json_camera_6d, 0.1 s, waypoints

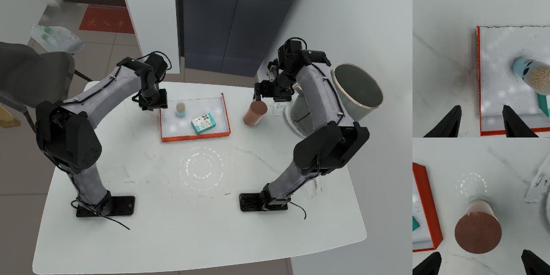R 245 -159 692, -10 19 98, 99 1 10, 92. L -202 -127 708, -4 24 97, 99 -11 7, 51. Camera 732, 10 -38 -92
{"right": {"position": [0.245, -0.159, 0.692], "rotation": [-0.008, -0.982, 0.187, 0.995, 0.011, 0.100], "gripper": 0.092}, "left": {"position": [-0.202, -0.127, 0.708], "rotation": [-0.120, -0.965, 0.233, 0.992, -0.107, 0.066], "gripper": 0.051}}

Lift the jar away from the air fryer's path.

{"right": {"position": [0.233, -0.129, 0.752], "rotation": [-0.035, -0.938, 0.345, 0.994, 0.003, 0.110], "gripper": 0.092}, "left": {"position": [-0.207, -0.098, 0.761], "rotation": [-0.137, -0.927, 0.349, 0.985, -0.091, 0.146], "gripper": 0.040}}
